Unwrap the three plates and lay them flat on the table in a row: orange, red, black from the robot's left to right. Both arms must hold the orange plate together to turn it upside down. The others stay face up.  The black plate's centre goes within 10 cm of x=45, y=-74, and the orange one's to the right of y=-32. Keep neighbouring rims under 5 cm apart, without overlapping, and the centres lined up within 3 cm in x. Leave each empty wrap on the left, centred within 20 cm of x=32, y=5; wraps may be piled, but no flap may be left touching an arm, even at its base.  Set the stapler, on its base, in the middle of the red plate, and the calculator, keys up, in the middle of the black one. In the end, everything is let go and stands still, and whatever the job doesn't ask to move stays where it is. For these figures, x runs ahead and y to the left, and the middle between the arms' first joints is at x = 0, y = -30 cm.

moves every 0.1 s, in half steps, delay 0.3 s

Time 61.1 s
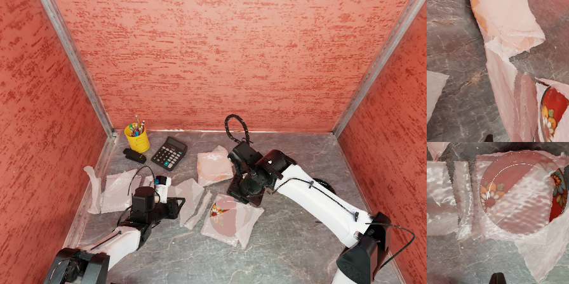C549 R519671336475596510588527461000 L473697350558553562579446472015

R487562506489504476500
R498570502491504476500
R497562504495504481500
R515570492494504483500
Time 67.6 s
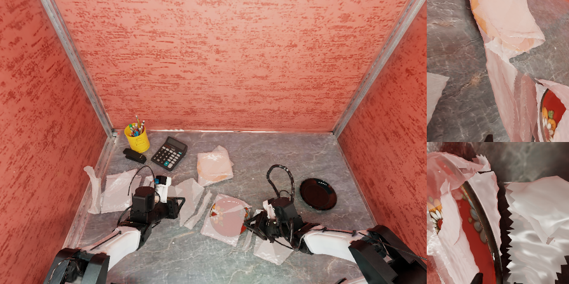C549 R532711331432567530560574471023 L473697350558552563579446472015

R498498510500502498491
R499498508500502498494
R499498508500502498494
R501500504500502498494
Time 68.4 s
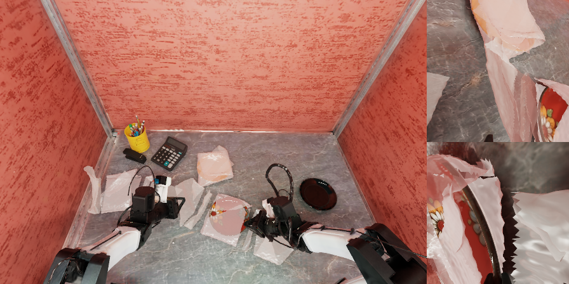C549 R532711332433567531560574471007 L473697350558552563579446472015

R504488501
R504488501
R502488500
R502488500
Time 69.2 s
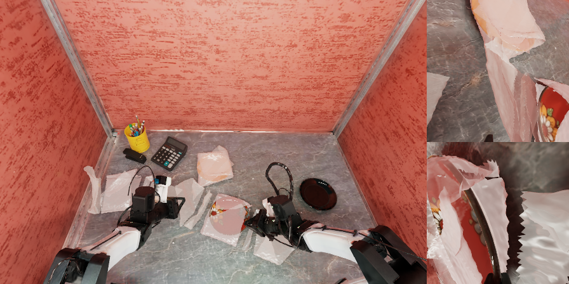C549 R532710332433568531561573470006 L473697350558552563579446472015

hold
R508498471503498507495 L481502491500508502490
R517498442506498513495 L462502484500516502490
R517498442504498513495 L462502482502518502490
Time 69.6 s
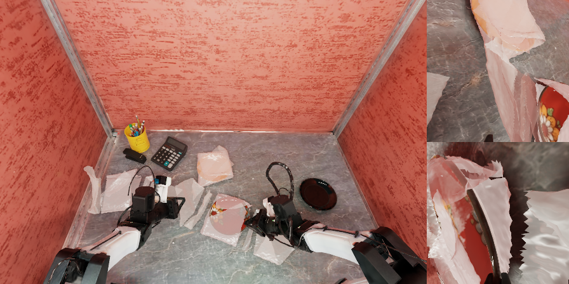C549 R532709332433568531561574470006 L473697350558552563579446472015

R518500436502498510495 L459500478503514505490
R516500432502498510495 L460500474505512507490
R523498416502498510495 L452498468505510507490
R516496438502498510495 L466500473503508507490
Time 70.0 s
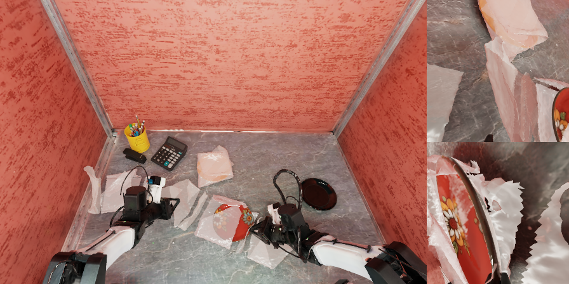C549 R535709325431564534558577472005 L468697349560553560578445470015

R531488456501498506496 L463496464506502515490
R548480467 L459490449509498522490
R550478465501494504496 L457490447509494524490
R551472485499498504496 L452496440504486525490
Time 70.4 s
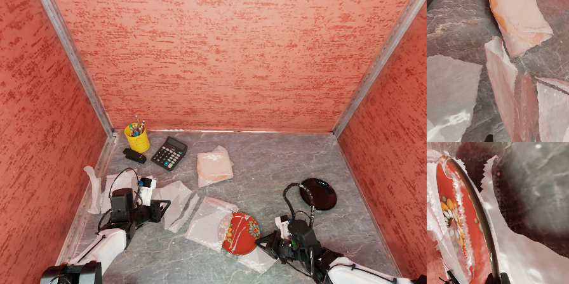C549 R540709314429561535555579472005 L460695346559553561580448469015

R547474497495502503496 L453506436498482526490
R541472508493504503496 L455512439494480523490
R534456529501508506496 L449512434494474525490
R529444547507512509496 L442516430492470529490
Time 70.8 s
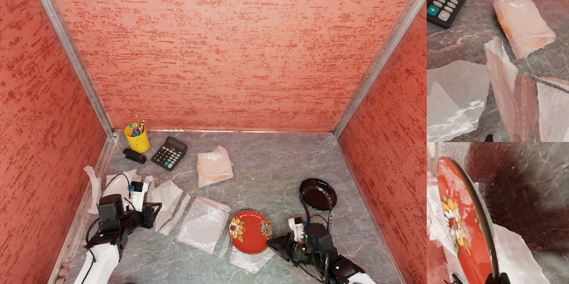C549 R550705313433561542552580470005 L453688341549553569586460469015

R516450541511508510496 L454524442488476523490
R512454552511512510496 L448528442486474524490
R510458564511518508496 L442534441484470526490
R505460559513516508496 L453528452489476521490
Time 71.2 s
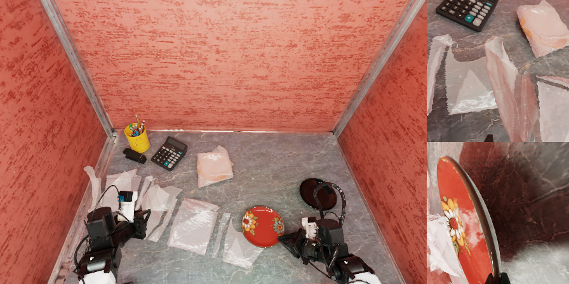C549 R560703317440564548549576458005 L445683332532553578594474479015

R512456581519524507496 L446522453490476525490
R516456592519532507496 L436522454490474529490
R511452585521526507496 L445522461490480525490
R516452593523530506496 L438512468491486531490
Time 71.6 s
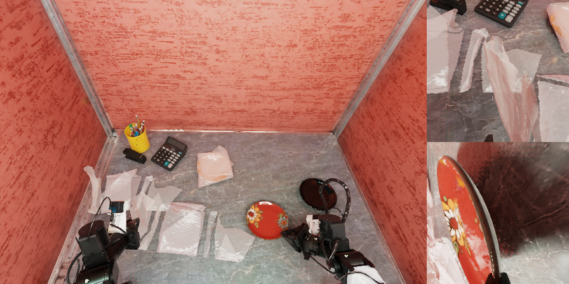C549 R563704322446567551544574450005 L437683325514557581599485493015

R519454602525532506496 L431510475491492535490
R512454591525524506496 L444506483494498529490
R518466594525522506496 L445500492495506532490
R523474599527522506496 L442498497497514536490
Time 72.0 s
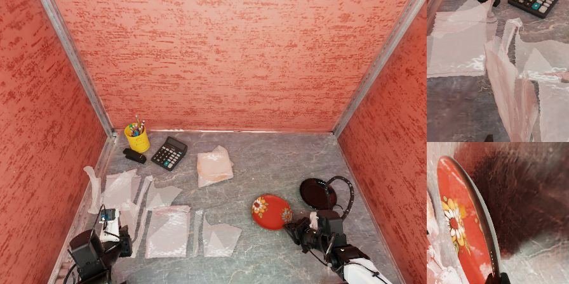C549 R567705329455568558537573443005 L427685319495560580600497508015

R519472590527516506496 L453494501499514530490
R516480579528512504496 L443488505503516537490
R516494565524508504496 L436486510504518541490
R510492554522504503496 L444488512505514535490
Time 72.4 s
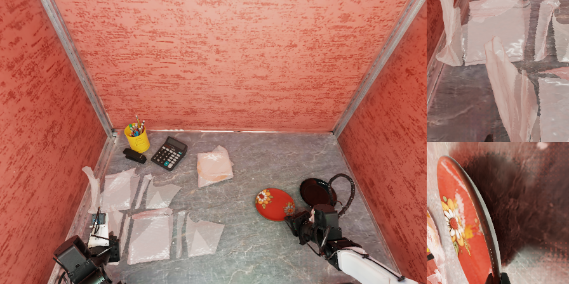C549 R570708338463568563530573439005 L416687315482564575598511514015

R504498539518502503496 L442492511504514537490
R500504524512500502496 L445492514504516537490
R497510518510500503496 L444500510503512533490
R498508512508498503496 L462506508503512523490
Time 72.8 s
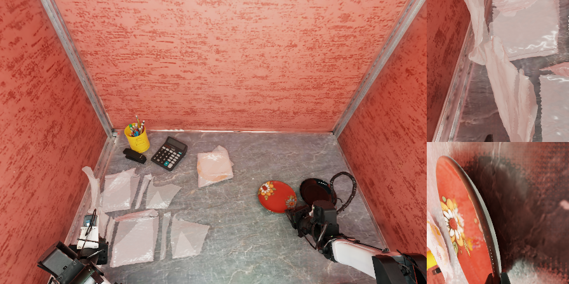C549 R573709345466564569526577442005 L406687314474562574596526512015

R499506506506498503496 L472510510503512521490
R498504502 L476510511503510519490
R498504500 L476516509504508517490
R498504500 L479516507504508515490
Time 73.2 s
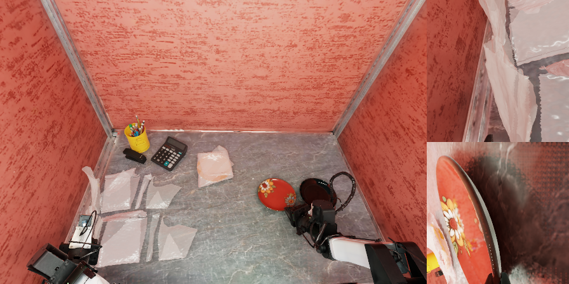C549 R573710347466561572525579444005 L398687314468558574592539509015

R498504500 L481514507504506513490
L487510506502506510490
L491512507503506509490
L491516505503506509490
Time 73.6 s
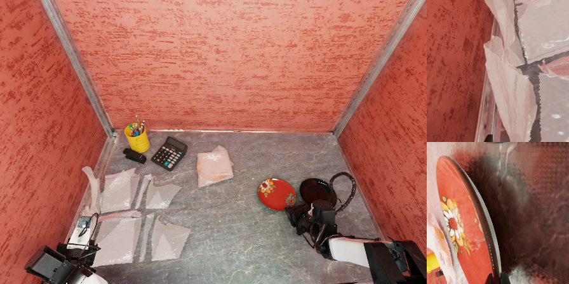C549 R573711348466561572525580445005 L395688314465556575589545508015

L491522505503506507490
L493518505503504505490
L497512504503504505490
L501506504504504503490
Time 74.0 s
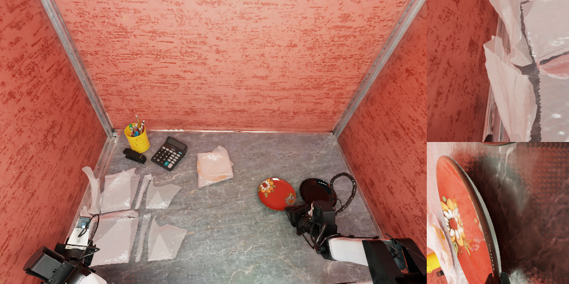C549 R573711348466560573525580446005 L392689315463555575587549508015

L503508505
L504508503
L506508503
L506508503
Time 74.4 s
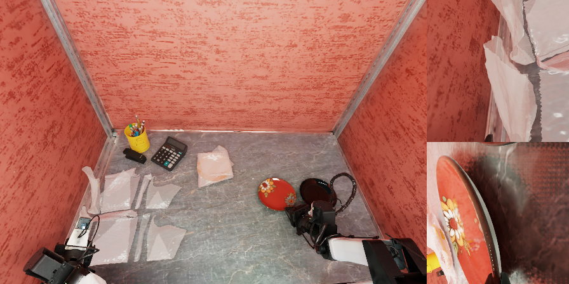C549 R573711348466560573525580446005 L391690315462554575586550508015

L504506503
L504504503
hold
hold
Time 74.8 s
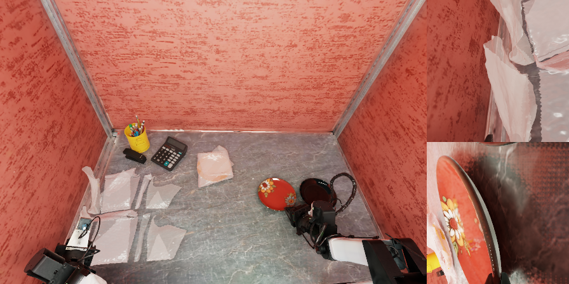C549 R573711348466560573525580446005 L392691315463553576586551507015

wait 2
R500500500500500500517 L502502500498500500516
R500500500500500500517 L502502500498500500516
R500500500500500500513 L500502500498500500514
L500502498
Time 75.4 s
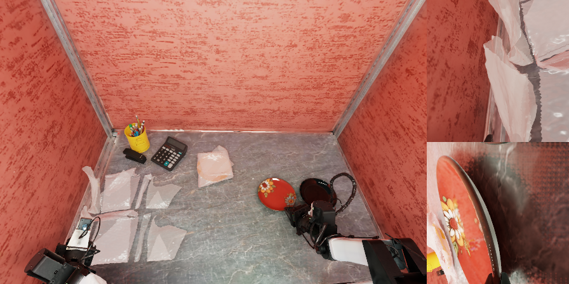C549 R573711348466560572525580446006 L392691315463553577586550507015

hold
hold
R511486481 L513482470
R520468461 L525460439
R522442451499490496500 L541432427
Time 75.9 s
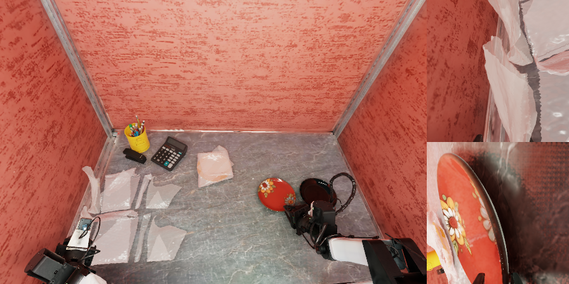C549 R573711348465560572525580446021 L392691315463553577586550507030

R516428450495478495500 L558410440502508500500
R491436450485464494479 L582400468503516494500
R469444451477452492479 L599400487502516486500
R427468448475446492493 L613408517502520484470
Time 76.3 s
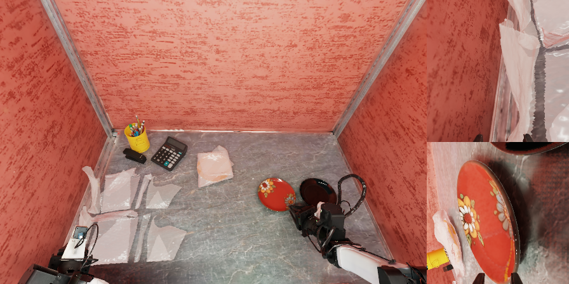C549 R575705345466557575525582449021 L392687306457553573584552512030

R399486444475446492500 L618420536501518480470
R373502444477448492500 L623460569499518469489
R364502451481450493500 L613486584492508462500
R370500466487456492500 L589500594490492462500
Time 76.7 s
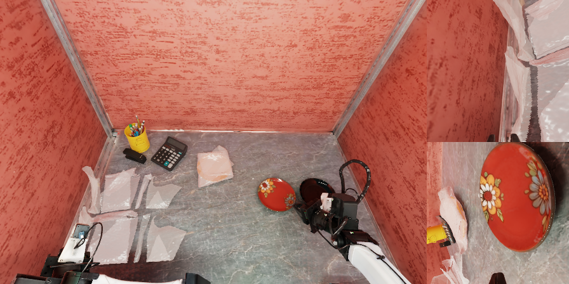C549 R572692341455561565539579454000 L404667303461552576583555505006

R374498477489464490500 L547492602491466468500
R375494483491466491500 L522482619496454473500
R375490487493468491500 L530472636504460474500
R420488496497482493500 L551462645510474473500
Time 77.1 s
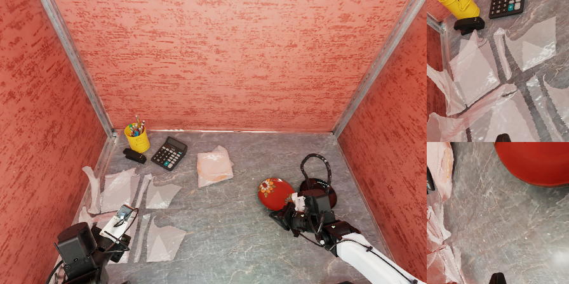C549 R549693333439567542556574462000 L433668317499564577587539468000

R464490501499496496500 L570454650515486470500
R497490506 L586454653515496468500
R503490509498506498500 L596456654513502466500
R503490507 L601462649513506466500
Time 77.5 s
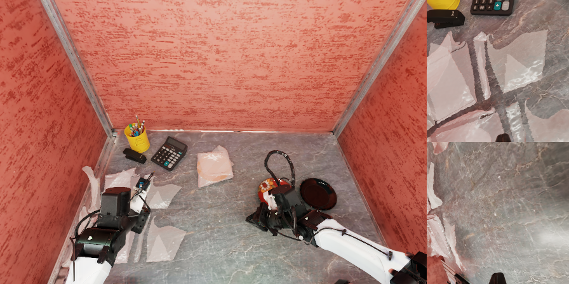C549 R530693329434571526565571473000 L443673335501575567593525471000

R501490506 L605470645513508466500
R501492504 L603492635513508470500
R502496502 L598510626510506473500
L589530617511504479500
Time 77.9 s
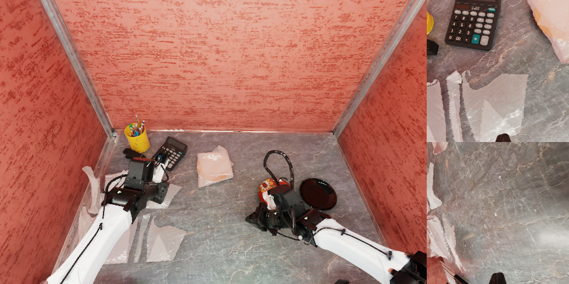C549 R530693329435571527566570472000 L457674357512576563594512468000

L582540612513500484500
L577550607516498486500
R498496502 L575554608516496488500
L552524585518494491500
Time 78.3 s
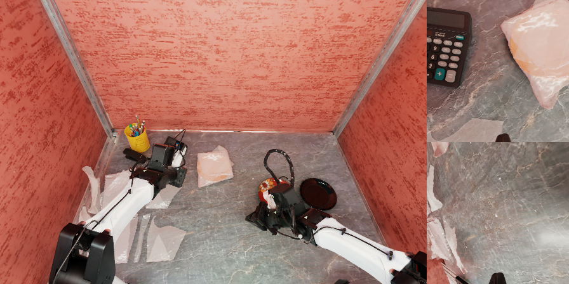C549 R530693330436572527566569470000 L471683373522577561593503464000

L529490563519494493500
L510462542519492493500
L504456537517492494500
L503462533515494494500
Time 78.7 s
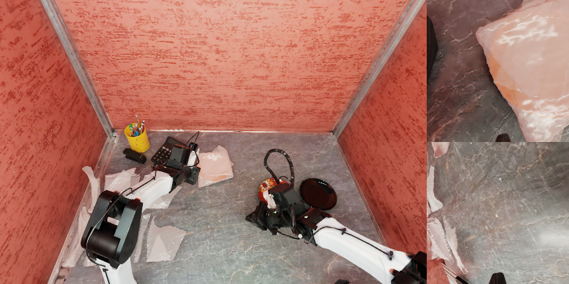C549 R530693330436572527565569470000 L481697383525577559592499462000

L501464531513494496500
L501472522510496498500
L500484512506496499500
L499496504
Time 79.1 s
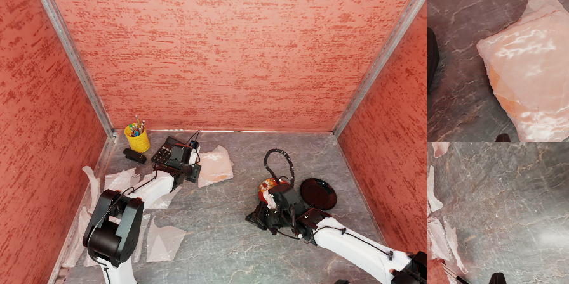C549 R530692330436572527565569470000 L482695386526574563593499463000

hold
hold
hold
hold
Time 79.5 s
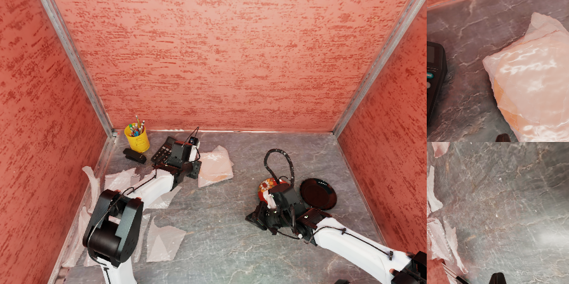C549 R530692330436572527565569470000 L482692388525571566594500465000

L513522518
L527540536
L529542539
L526560530
L517566521
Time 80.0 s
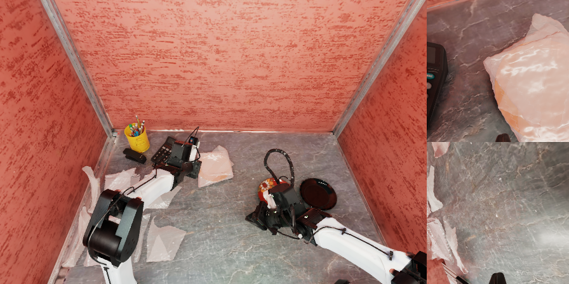C549 R530692330436572527565569470000 L483692389525570566594500465000

L509568518
L502572510
L499552504
L498536498
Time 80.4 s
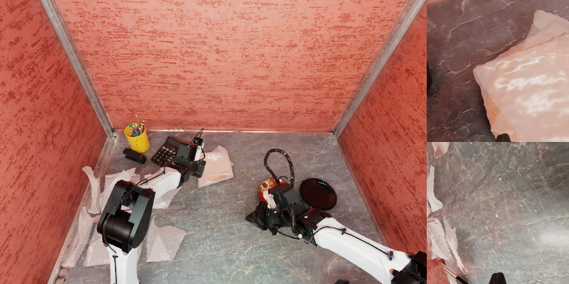C549 R530692330436572527565569470000 L486701394525571566594500465000

L481530491
L466534487
L454540483493502503500
L442538483493502503500
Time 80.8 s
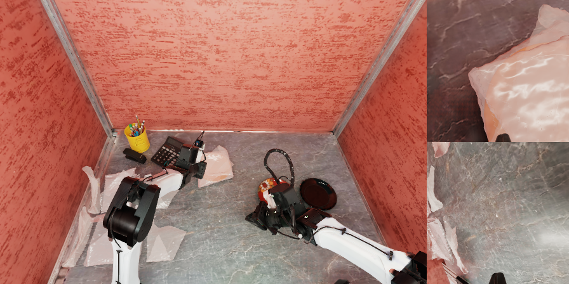C549 R530692330436572527565570470000 L487704397525569568594500465000

L434544480491502505500
L441540479491504505500
L459538476491504505500
L477532476491506505500
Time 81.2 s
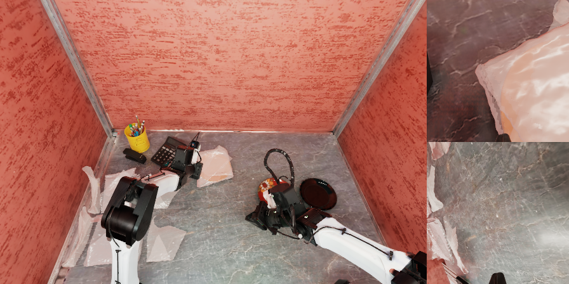C549 R530692330436572527565570470000 L482706397525568569594499466000

L495520481493508503500
L500514484496508501500
L483520481496506501500
L467524481496506501500
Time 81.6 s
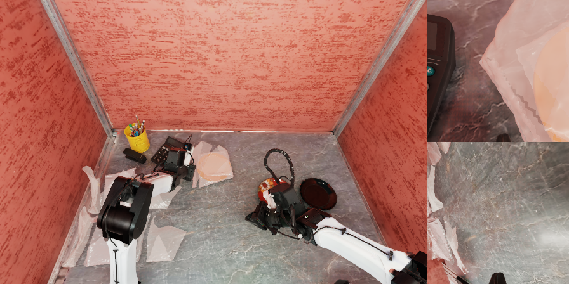C549 R530692330436572527565570470000 L475710396523570568595500468000

L468522483496506501500
L481508491
L488476470503500505500
L486454443504496511500
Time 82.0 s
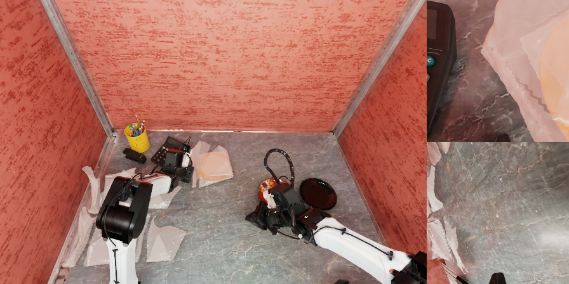C549 R530692330436572527565570470000 L474711395524571567594500466000

L479432422507490517500
L479416422511486524500
L495422416512480530500
L504440408509474536500
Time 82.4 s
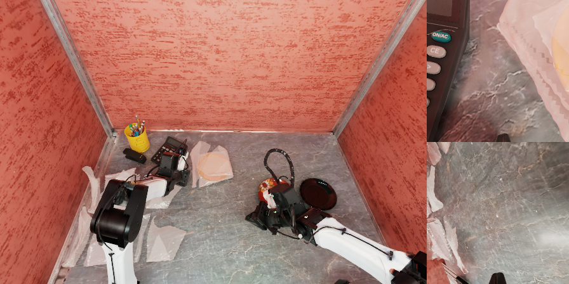C549 R530692330436572527565570470000 L469710390521571567595502468000

L510456406504468539500
L507460412504464541500
L509466443506462539540
L512470472506460537540
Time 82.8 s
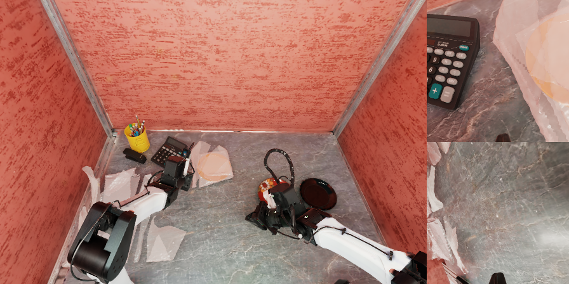C549 R530692330436572527565570470000 L473694378509566575595517473000

L520468503509462534540
L522476515508466529540
L512492512504470529539
L494504501498478524520
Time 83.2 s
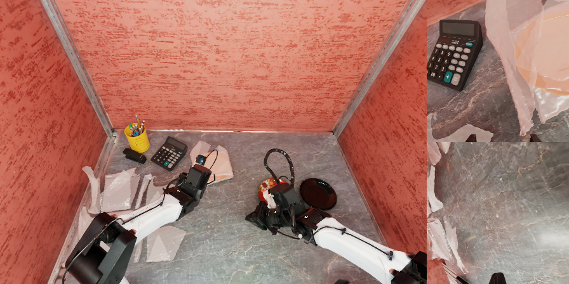C549 R530692330436572527565570470000 L482687370491562578593533485043

L492502499499480520505
L494502499499484518500
L504500503500486516500
L506502501500488516500
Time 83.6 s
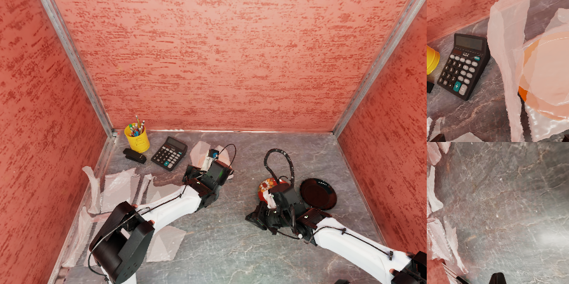C549 R530692330436572527565570470000 L488684374478557579591542495085

L502504498500490516500
L500504498500490516500
L500504498500490514500
L502502500500490514500
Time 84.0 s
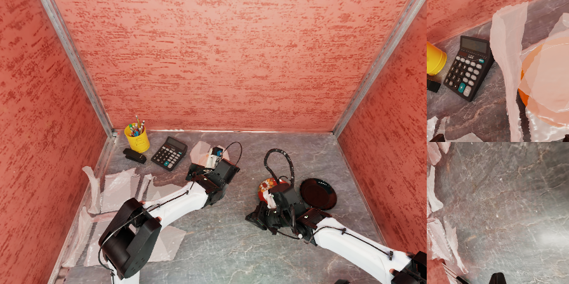C549 R530692330436572527565570470000 L490682375472555579589545500086

L498504498498490514500
L492506497498492512500
L487510494496494512500
L487512494497494510500
